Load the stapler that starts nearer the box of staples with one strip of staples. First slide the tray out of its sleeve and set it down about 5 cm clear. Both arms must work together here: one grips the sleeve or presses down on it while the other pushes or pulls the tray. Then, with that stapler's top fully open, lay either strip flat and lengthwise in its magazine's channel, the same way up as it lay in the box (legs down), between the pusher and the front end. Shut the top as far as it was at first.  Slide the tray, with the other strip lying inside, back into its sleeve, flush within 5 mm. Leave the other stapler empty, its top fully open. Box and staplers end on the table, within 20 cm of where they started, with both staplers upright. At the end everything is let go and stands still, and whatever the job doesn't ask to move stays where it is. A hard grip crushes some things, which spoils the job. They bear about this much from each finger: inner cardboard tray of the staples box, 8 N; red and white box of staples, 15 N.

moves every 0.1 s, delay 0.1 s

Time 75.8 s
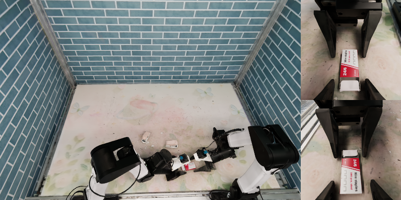C550 R556719327418554482479500598056 L547719324583554516520499402049

hold
hold
hold
R500500500500501500495 L500500500500500500495
R500500500500500500495 L500500500500500500495
R500500501501500500495 L500500500500500500495
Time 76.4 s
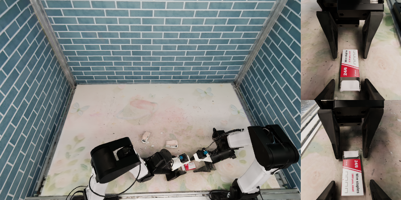C550 R556719327417553482479501598052 L546719325583554517521499402045

R501500501501500500495 L501500499500500500495
R501500501501500500495 L501499499500501500495
R501500501501500500495 L501499499500501500495
R501500501501500500495 L501500499501501500495
R501500501500500500495 L501500499501501500495
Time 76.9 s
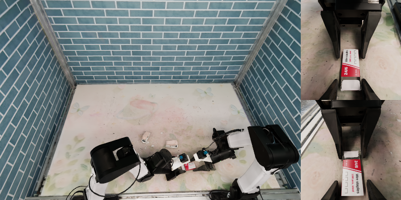C550 R556719327417553482479500598043 L546719325583554517521499402037

R501500500500500500495 L501500499501500500495
R500500500501500500495 L501500499500500500495
R500500500500500500495 L501500500500500500495
R500500500500500500495 L501499501500500500495
R500500500500500500495 L501500500500500500495
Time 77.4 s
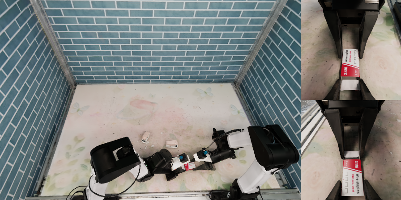C550 R556719327417553482479500598034 L546719325582554517521499402029

R500500500500500500495
R500500500500500500495
R500500500500500500495
hold
R500500500500500500509
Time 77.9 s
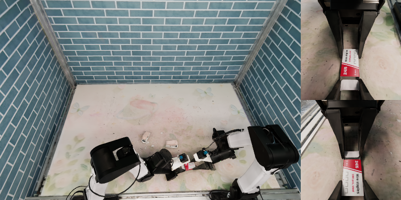C550 R556719327417553482479500598031 L546719325582554517521499402028

hold
L495500500
L489500499
L483500497
L479501495
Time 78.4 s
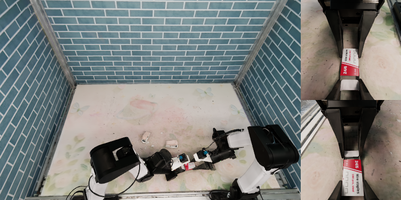C550 R556719327417553482479500598031 L545719324582554517521498402028

L478501496
L478501496
L476501496
L474501495
L474501495
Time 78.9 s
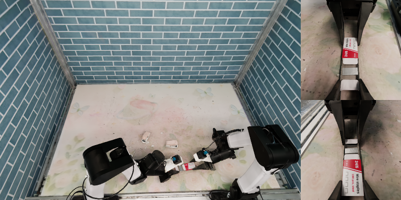C550 R556719327417553482479500598031 L536719322582554517521498402028

L478501495
L481501496
L487501497
L488501497
L489501497
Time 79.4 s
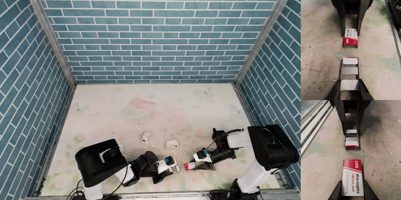C550 R556719327417553482479500598031 L531719321582554517521498402028

L487501497
L487501497
L487501497
L489501498
L492501498
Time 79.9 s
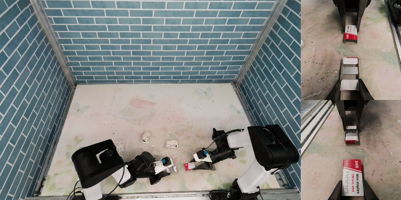C550 R556719327417553482479500598031 L527719320583554517521498402028

L495501498
L496501499
L496501499
L496501499
L497501499
L498501499
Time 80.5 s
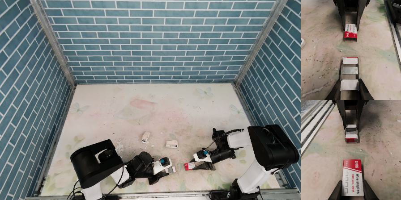C550 R556719327417553482479500598031 L526719320583554517521498402028

L498501499
hold
hold
hold
hold
R500500500500500499515 L500501500500500501527
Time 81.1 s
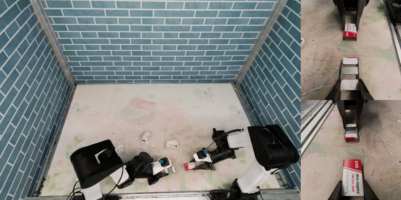C550 R556719327417553482479500598031 L526719320583553517520498402028

R500500500500500499515 L500501500500500501527
R500500500500500500508 L500501501500500501516
hold
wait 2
R502489501 L498491501
R505479501 L497481501
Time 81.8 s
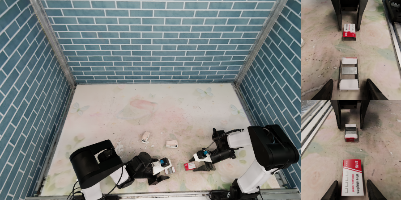C550 R556719327417553482479500598045 L525719319583554516520498402054

R497470508500498500500 L494467506500495501500
R489466514500495501500 L494457512501491500500
R479470518498493502500 L490462524500484500500
R473473519496492502500 L486472534499479502500
R479482512494495502500 L488487528498482503500
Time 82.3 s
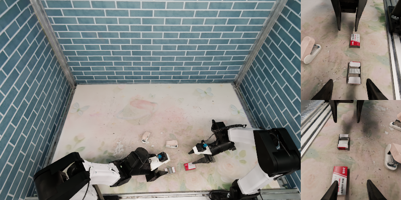C550 R552708334418554480473494596045 L521706324579555526531499405054

R478485514493496503500 L488490529498482502500
R475485517493496503500 L489486533500481499500
R474485517494495504500 L492481533502483496500
R471483521495496504500 L493477536504482495500
R471483521494496505500 L492476538504481495500
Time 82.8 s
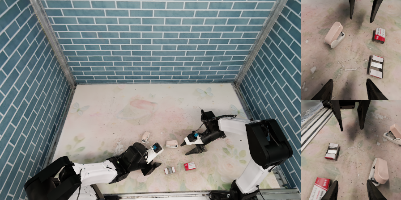C550 R544704343420554473466496594045 L513708332568563538550497414054

R474485518494497505500 L495476536505483494500
R472484520495497505500 L493476538505482494500
R470484520494498505500 L492477540505480494500
R472485518494498505500 L494478537505482494500
R470485519494498505500 L493480539506481495500
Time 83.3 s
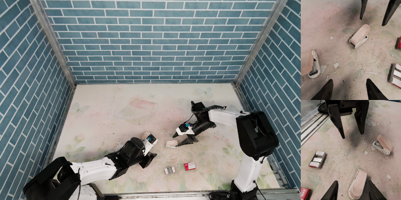C550 R533700353420552469461495592045 L506706343558563553568498427054

R470484520493498505500 L490483540505480495500
R472485518494498505500 L492482538506482495500
R471485519494499505500 L492481539507482494500
R473486516493499505500 L493481538507482494500
R472487517494499505500 L494480538508482494500
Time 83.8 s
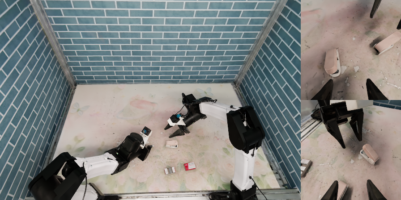C550 R524697362420550467460496591045 L500708353544565562582500443054

R479490510494499504500 L499477531509487493500
R482490507494500504500 L503479525509490493500
R484491506494500504500 L505482521509493493500
R483490508495500505500 L507484520508494493500
R483491506495499505500 L507484519509495493500
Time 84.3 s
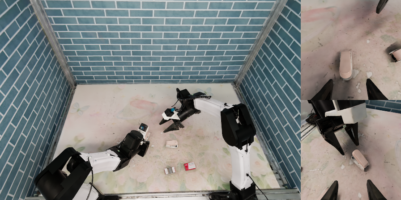C550 R518695368419548466460497592045 L497709357536565567588501452054

R485492504495499505500 L507483518509495493500
R486492503495499504500 L507483517509495493500
R487493503496499504500 L506484516508495494500
R486492503496499504500 L506485515508496494500
R487493503496499505500 L506486514507496494500
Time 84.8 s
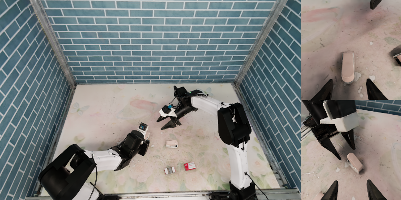C550 R515694370419547466460497592045 L497710359535564569589501454054

R489494501496499504500 L507485514507497494500
R491494499496499504500 L506485513507497494500
R492494498496499504500 L507484513507497494500
R492494498497499504500 L507483513507498494500
R492495498497499504500 L506484512507498494500
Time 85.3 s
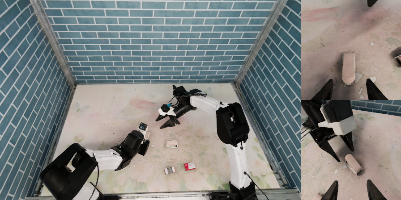C550 R515694371419547465460499592045 L497710359534563569589501455054

R492495498497499504500 L507484512507498494500
R493496498498499503500 L506485511507498495500
R496497499 L505487509506498496500
R498498499 L505490506504499497500
L504493504503500498500
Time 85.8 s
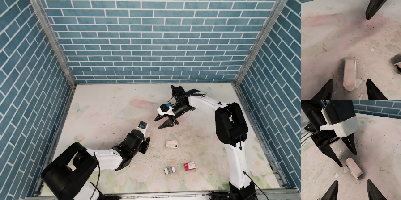C550 R513692370418543464459500591045 L497707362535558573590499457054

L503496502
L502498500
hold
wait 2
L500510499
L499518499
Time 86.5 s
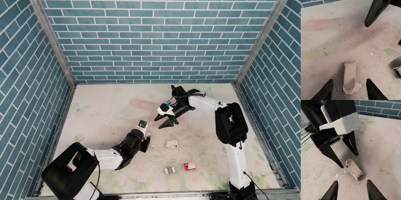C550 R513692370418543463460500591045 L498706363536556575591499458054

L499518499
L497519497
L497518496500501500500
L496520495
L496517494
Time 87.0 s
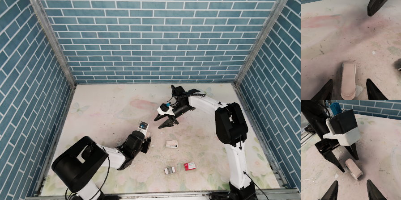C550 R513692370417543464460500591045 L499713364535557574591499458054

L497513495
L497512495
L496515494
L495517493
L496516493
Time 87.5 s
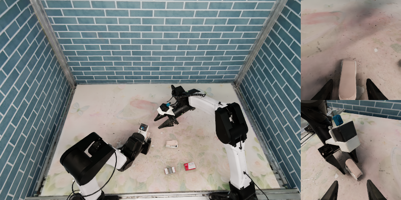C550 R512692370417543464459500591045 L499716364536556575591499458054

L496512494
L496509493
L496507493
L495508493498502501500
L495509492498502502500
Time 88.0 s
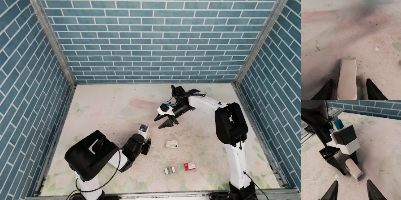C550 R513692370417543464459500591045 L499717364536555575591498458054

L495509492497502502500
L496508493498502502500
L498505496
L499503498
hold
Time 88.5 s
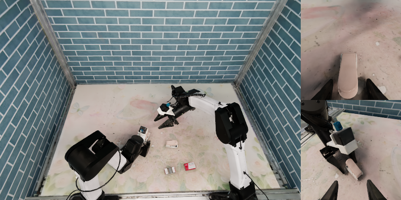C550 R513692370417543463459500591045 L498719362536557574590499456054

hold
hold
L500499500500500500494
L500499500500500500494
L500499500500500500488
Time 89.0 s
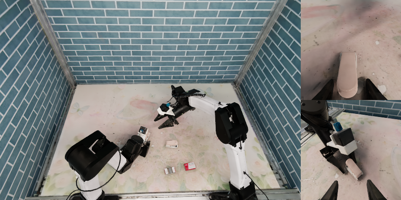C550 R513692370418543464460500591045 L498719362537557573590499456049

L500500500500500500488
L500500500500500500488
L500499500500500500488
L500500500500500500488
L500500500500500500488
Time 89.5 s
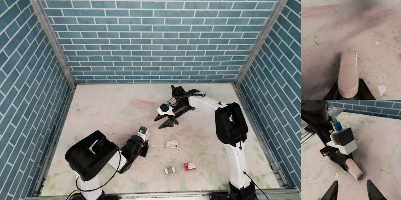C550 R513692370418543464460500591045 L498719362537557574590499456027

L500500500500500500492
L500500500500500500494
L500500500500500500494
R495503498500499501500 L500491500500500500504
R489506495 L500482500500501500500
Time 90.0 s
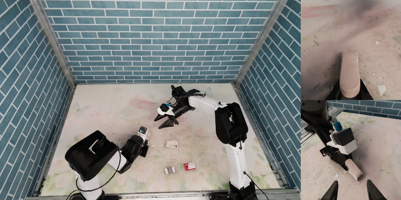C550 R512693370418543464459500591045 L498719362537557573590499456027

R484510493500497500500 L497471499500508500500
R482511493 L495464499500515500500
R482512495500498500500 L493472497500521501500
R483515497499499500500 L495484492498526502500
R483518496498499500500 L499496488498529503500
